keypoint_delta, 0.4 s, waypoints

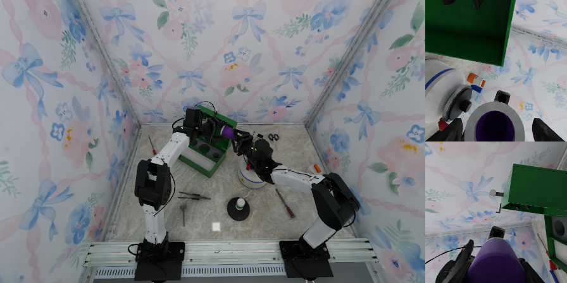R 108 644 542, -53 5 85, -6 99 -10, 50. L 63 640 565, 89 34 29, 22 -90 39, 73. Camera 902, 1 79 61, 100 -1 0

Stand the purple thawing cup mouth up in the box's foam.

R500500500500507499501491501 L500502500493529487507471512
